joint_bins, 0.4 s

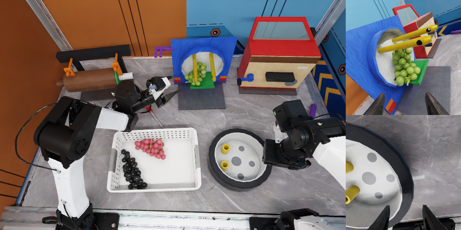R joints 9 68 50 -67 1 20, 191 -281 99, 8 -2 -100, -19 -98 0, 47. L joints -19 122 58 63 38 25, 467 37 136, 54 -84 -3, -77 -48 -41, 56. Camera -5 -11 720, 50 7 -86, 3 -100 -6

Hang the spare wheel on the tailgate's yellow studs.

127 143 95 174 128 125 118 128 128 128 128 128 128 146
